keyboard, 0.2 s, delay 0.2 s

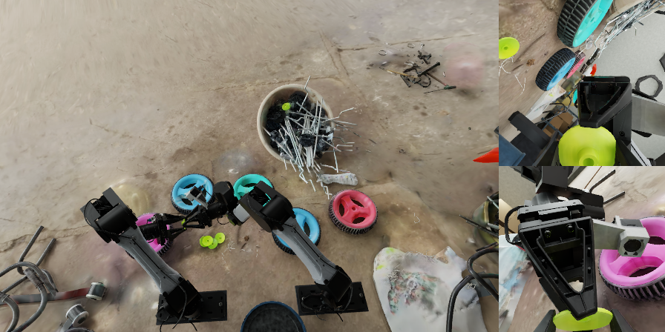R -248 976 409, -93 17 -33, -14 66 74, 43. L -262 977 403, 89 28 37, -3 -75 66, 44. Camera 1160, -1 83 56, 100 1 0

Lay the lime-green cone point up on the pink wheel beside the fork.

R> s1 z27 L> d1 r1 x5
